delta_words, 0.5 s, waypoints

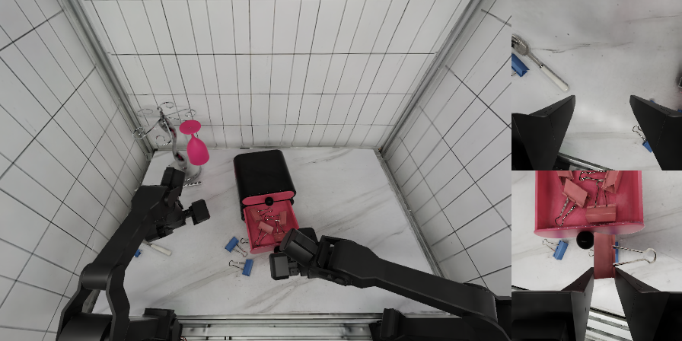R 112 665 212, -22 91 35, 97 17 17, 20. L -235 666 319, -4 98 19, 92 -4 40, 67. Camera 802, 0 77 64, 100 0 0

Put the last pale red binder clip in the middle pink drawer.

R left 5 up 15 away 1 ccw 1 tipleft 2 close 11 L right 0 open 1
